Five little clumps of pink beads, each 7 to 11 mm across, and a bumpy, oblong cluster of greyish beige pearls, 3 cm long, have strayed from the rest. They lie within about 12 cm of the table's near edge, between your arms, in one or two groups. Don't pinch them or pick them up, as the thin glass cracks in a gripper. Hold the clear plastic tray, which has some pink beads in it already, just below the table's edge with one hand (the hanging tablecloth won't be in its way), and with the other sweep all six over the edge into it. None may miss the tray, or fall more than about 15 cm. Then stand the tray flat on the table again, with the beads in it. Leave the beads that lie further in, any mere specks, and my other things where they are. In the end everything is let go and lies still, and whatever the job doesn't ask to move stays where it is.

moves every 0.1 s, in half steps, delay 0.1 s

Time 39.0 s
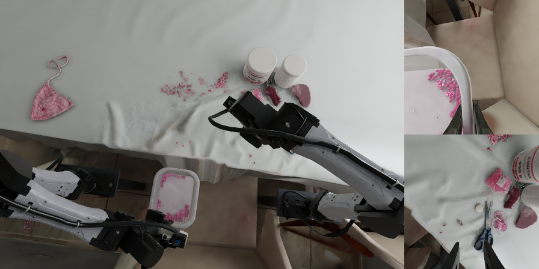C576 R537671301502593536559470575026 L474706226549587502480513403012

R418520506503470486491 L491586529514490499490
R420522504502468484495 L493584529514490499490
R420522504502468484492 L491580531514492499490
R420524504500468484492 L489576531514492499490
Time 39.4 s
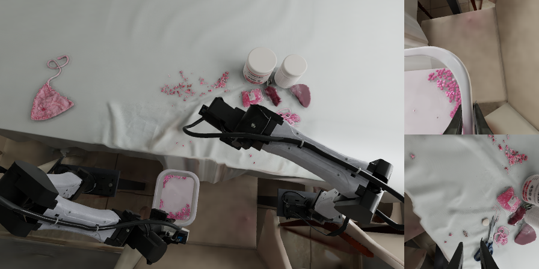C576 R523676301503594535544468584015 L475719226549587502481513403012

R422524501500468484500 L489572531514492497490
R422528501500470484500 L489562537514492499490
R422530499500470484500 L490554545514492499490
R430528501501474486500 L492542545514492497490
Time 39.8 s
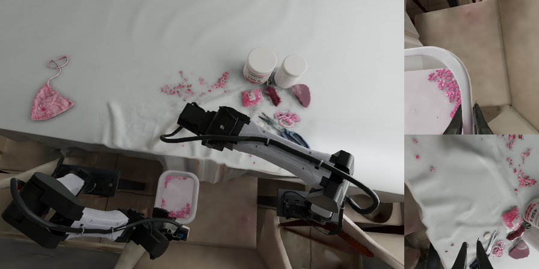C576 R510681300504594533528467590010 L474730226549587502481513403012

R434536500503480490491 L495530557514492499490
R434542500503484492491 L497522571514492499490
R450532503503488494500 L498512564514494499490
R456536500503492494500 L496510563514496499490
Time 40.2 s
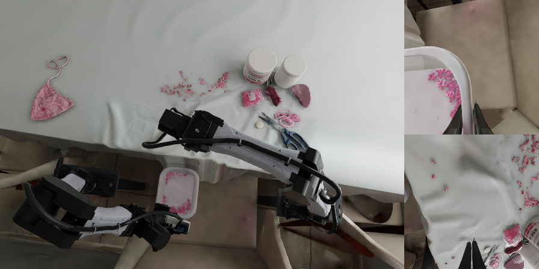C576 R498687299505594533518467593000 L475734231549587503483514403012

R462532502504496496500 L494506561512498501490
R462532502504496498500 L496504565512496501490
R476526500 L495502551510496499490
R478522502 L498498540510498497490
